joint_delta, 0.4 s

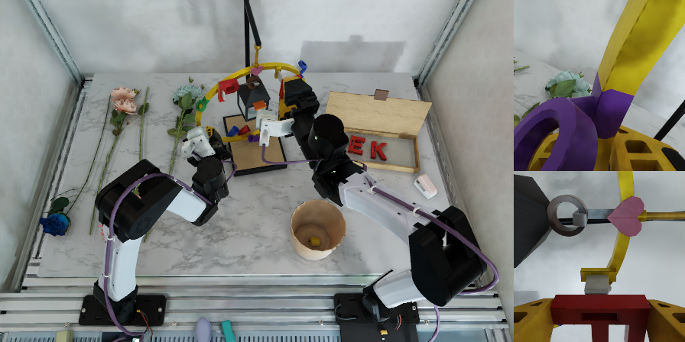R joints 34 83 53 36 11 -89, 413 -82 321, 93 36 8, -6 -6 100, 57. L joints -39 117 45 77 -52 -18, 431 120 144, 98 22 4, 19 -91 37, 12. Camera -158 -9 950, 50 -1 -87, -1 -100 1

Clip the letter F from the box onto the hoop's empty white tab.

R511530524500506498459 L499500500496505500488
